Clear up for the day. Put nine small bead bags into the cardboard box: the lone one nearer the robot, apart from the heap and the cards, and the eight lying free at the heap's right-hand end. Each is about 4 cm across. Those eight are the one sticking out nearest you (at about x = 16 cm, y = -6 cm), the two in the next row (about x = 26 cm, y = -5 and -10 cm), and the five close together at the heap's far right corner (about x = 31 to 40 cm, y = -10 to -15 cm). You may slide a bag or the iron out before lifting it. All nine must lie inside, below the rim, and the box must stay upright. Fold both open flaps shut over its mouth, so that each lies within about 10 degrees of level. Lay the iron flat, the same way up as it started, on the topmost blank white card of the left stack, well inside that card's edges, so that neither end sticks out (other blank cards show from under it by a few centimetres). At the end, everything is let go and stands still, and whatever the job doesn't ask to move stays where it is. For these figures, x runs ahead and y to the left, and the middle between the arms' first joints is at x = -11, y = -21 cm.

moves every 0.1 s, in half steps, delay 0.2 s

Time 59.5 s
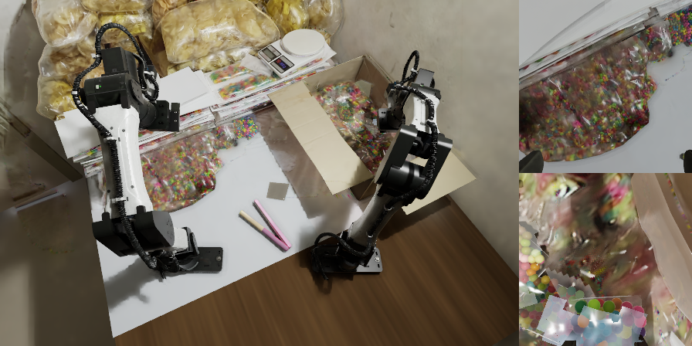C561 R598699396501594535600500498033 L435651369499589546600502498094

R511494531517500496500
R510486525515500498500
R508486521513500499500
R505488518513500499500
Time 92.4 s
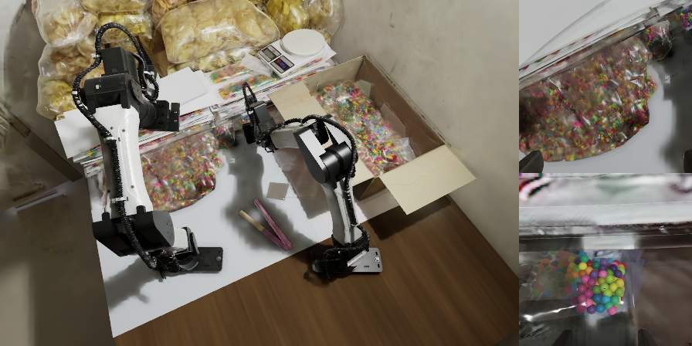C561 R490722417474570567593499537044 L435651369499589546600502498094

R489504533
R495502523
R497504517
R501504510
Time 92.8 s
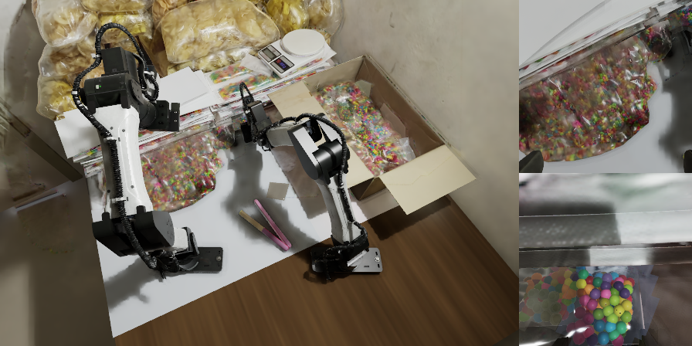C561 R488724421474569568593500536044 L435651369499589546600502498094

R500504507
R501504506
R503504507
R502504504498502499495
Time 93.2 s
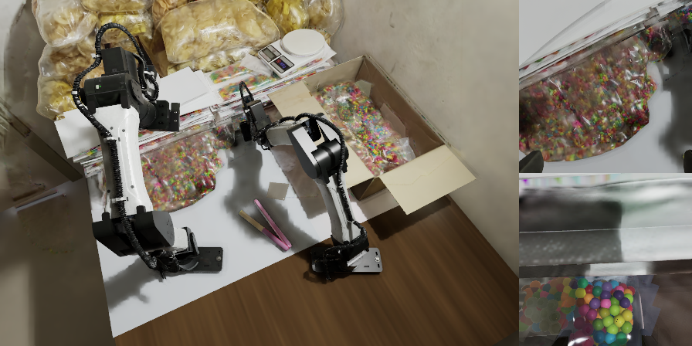C561 R488724422474568568593500536044 L435651369499589546600502498094

R502504504498502499495
R503504502498502499492
R504504500498502499492
R504504500498502499492
R506504499498502499492
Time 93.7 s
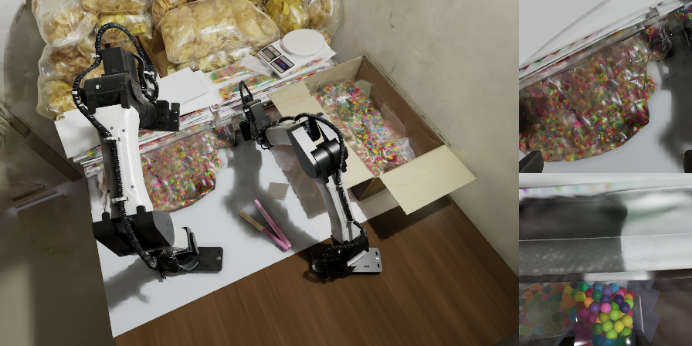C561 R487724423473568568593500536035 L435651369499589546600502498094

R506504499498502499492
R506504499498500499495
R506504499498500499495
R512492477493502496506
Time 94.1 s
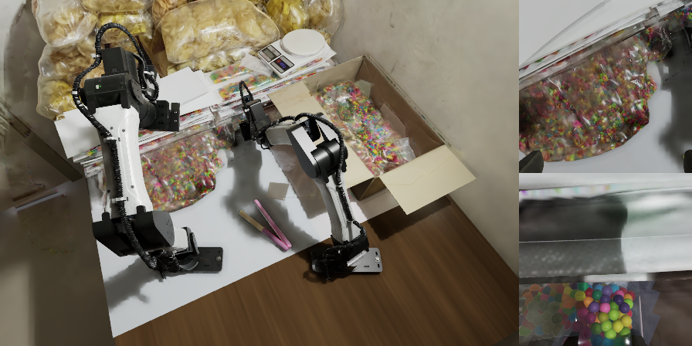C561 R487724423473568568593500536033 L435651369499589546600502498094

R518480457490504494500
R527444430486506492500
R536406405486508489500
R536354402491510492500
